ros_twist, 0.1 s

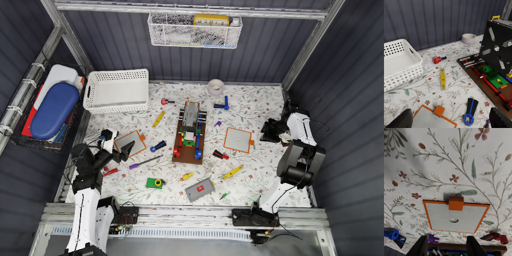R 360 -364 89, 15 30 -94, -97 22 -8, 42. L 272 260 200, 83 -50 -25, -51 -86 1, 82. Camera -100 -15 981, 48 -1 -88, 2 -100 2

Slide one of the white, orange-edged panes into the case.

right_twist: {linear: {x: 0.007, y: -0.001, z: -0.025}, angular: {x: 0.02, y: -0.01, z: -0.04}}
right_gripper: {position: 0.042}
left_twist: {linear: {x: 0.000, y: 0.000, z: 0.000}, angular: {x: 0.00, y: 0.00, z: 0.00}}
left_gripper: {position: 0.082}
